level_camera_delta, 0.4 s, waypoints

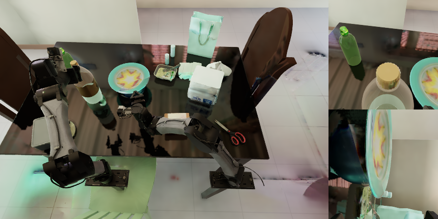R -159 773 548, -30 20 93, -5 -98 20, 78. L -420 553 548, -15 41 90, 99 1 16, 72. Camera 923, -1 85 52, 100 1 0

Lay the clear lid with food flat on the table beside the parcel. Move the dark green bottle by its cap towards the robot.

R492487503506502500499 L500498500501500500499
